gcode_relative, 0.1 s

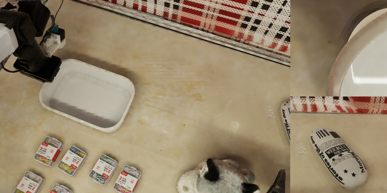R 378 -303 110, 98 -4 -22, -3 -100 5, 90. L 428 379 71, 4 0 -100, -2 -100 0, 7. Camera 169 -13 787, 38 16 -91, 36 -93 -1

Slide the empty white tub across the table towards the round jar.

T2 G91 G1 X0.0 Y-13.7 Z0.3 A0.3 B-0.2 C0.6 S0.0
